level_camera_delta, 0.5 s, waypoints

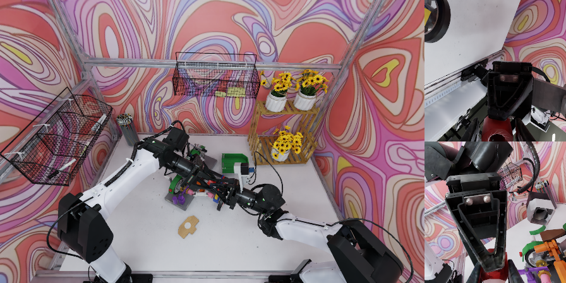R 21 567 346, -93 -15 35, 24 48 85, 23. L 8 561 348, 84 50 -21, 54 -79 30, 34. Camera 818, 2 72 70, 100 -2 0

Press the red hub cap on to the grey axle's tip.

R502502500499500500477 L469483506501500500501
